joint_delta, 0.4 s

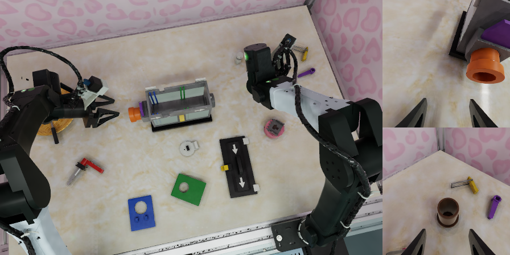R joints 9 121 73 3 46 37, 510 -350 75, 58 -64 -50, -74 -67 -1, 53. L joints 3 139 105 -52 56 71, 472 184 45, 6 -82 -56, -95 -23 23, 52. Camera 156 3 767, 27 -6 -96, -21 -98 0

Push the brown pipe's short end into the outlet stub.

R496503500496493495501 L500500500500500500499
